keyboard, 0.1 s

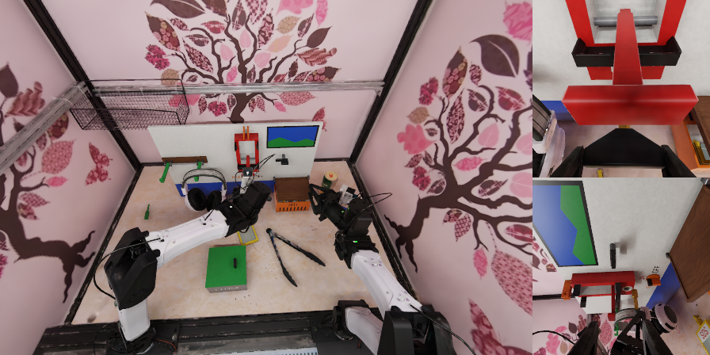R 168 572 443, -51 8 86, 3 100 -7, 37. L -59 621 489, -7 43 90, 100 2 7, 62. Camera 817, 1 75 66, 100 -1 0

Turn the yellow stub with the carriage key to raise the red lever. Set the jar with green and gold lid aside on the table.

R> x1 L> x20
